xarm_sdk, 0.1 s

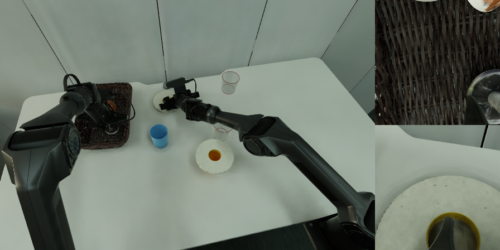R 612 14 20, 81 17 -57, 21 -98 0, 65. L 497 276 51, 17 -3 -98, -23 -97 -1, 40. Camera 1 96 711, 55 -13 -83, -22 -98 0
right.set_servo_cartesian([611.9, 14.3, 20.0, -179.9, -55.5, 12.0])
right.set_gripper_position(551)
left.set_servo_cartesian([497.2, 275.7, 51.0, -179.6, -10.2, -13.1])
left.set_gripper_position(344)

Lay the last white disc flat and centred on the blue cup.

right.set_servo_cartesian([613.7, 8.4, 15.9, -180.2, -55.0, 11.7])
right.set_gripper_position(545)
left.set_servo_cartesian([499.7, 273.8, 50.1, -179.7, -10.9, -13.1])
left.set_gripper_position(340)
